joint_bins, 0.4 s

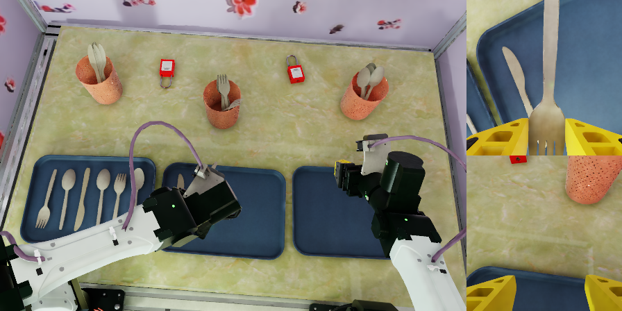R joints 0 69 35 -8 -8 -7, 337 -289 115, 72 12 -68, 16 -99 0, 52. L joints -59 93 64 -52 -21 -31, 219 69 99, 38 5 -92, -37 -91 -20, 26. Camera 57 -23 879, 34 1 -94, 7 -100 1

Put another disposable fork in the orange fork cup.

128 128 128 128 128 128 143 136 141 157 110 112 187 0
